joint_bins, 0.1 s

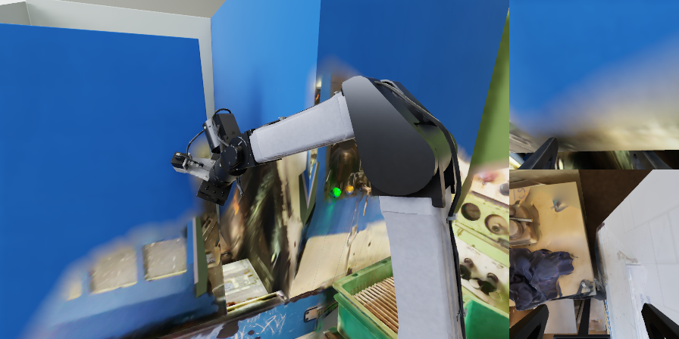R joints -13 76 99 -85 -5 -11, 271 -353 327, 48 -1 -88, 0 -100 2, 92. L joints 119 104 84 -11 14 -50, -223 802 226, -18 83 -53, 42 55 72, 69. Camera -262 179 450, 23 93 -28, 97 -24 0

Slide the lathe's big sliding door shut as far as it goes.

128 128 128 128 128 128 255 130 129 129 129 133 130 193
